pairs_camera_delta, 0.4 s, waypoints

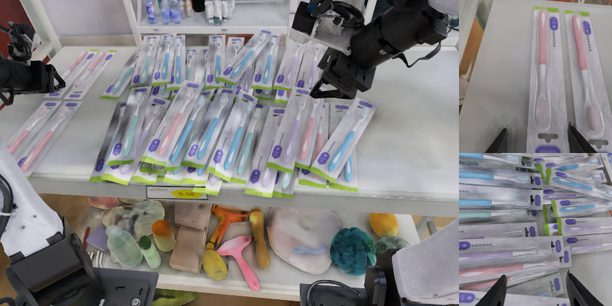R 157 -128 528, -42 20 89, 36 -86 37, 59. L -436 -165 744, 12 -4 99, 99 -3 -12, 59. Camera 417, -5 -69 -72

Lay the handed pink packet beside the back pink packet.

R: position x=+0 y=+0 z=+0 rotation rx=-0.2 ry=-0.1 rz=+0.0 grip=+1 | L: position x=-4 y=-27 z=-37 rotation rx=+3.7 ry=-1.2 rz=+2.3 grip=+1
